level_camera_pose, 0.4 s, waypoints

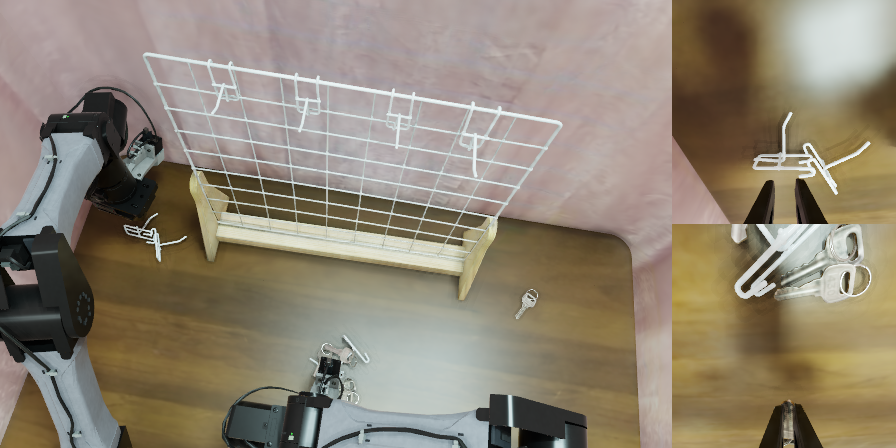R -22 899 29, 1 100 -1, 98 -1 -21, 9. L -339 881 403, -1 100 -1, 94 1 -33, 17. Camera 947, 1 92 40, 100 -1 0
R494725257501600499598499479009 L415720351499600499594501467017

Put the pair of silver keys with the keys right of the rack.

R526726273500600498595499468005 L421720326499600499599500488017
